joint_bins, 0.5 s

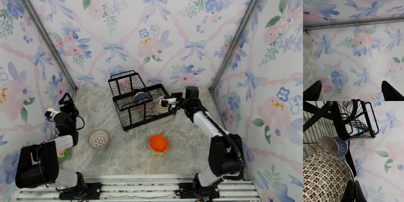R joints 8 91 65 0 -35 -79, 441 -144 242, 64 68 -36, 56 -9 83, 5. L joints 13 84 30 59 -5 -84, 413 412 248, 95 30 9, -6 -12 99, 93. Camera -125 -42 895, 64 -2 -77, -1 -100 2

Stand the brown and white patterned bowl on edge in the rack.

126 178 164 157 121 99 0 128 128 128 128 128 128 255
